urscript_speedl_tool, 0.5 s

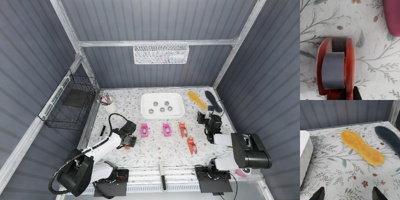R 382 775 502, 4 33 94, 99 10 -7, 60. L -149 847 315, 7 97 23, 96 0 -27, 10. Camera 886, -1 77 63, 100 1 0

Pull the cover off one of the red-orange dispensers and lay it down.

speedl(in_tool([0.007, -0.090, -0.041, 0.28, -0.36, -0.11]), a=5) # right
rq_move(96) # right
speedl(in_tool([0.006, 0.000, -0.032, 0.00, 0.00, 0.00]), a=5) # left
rq_move(255) # left
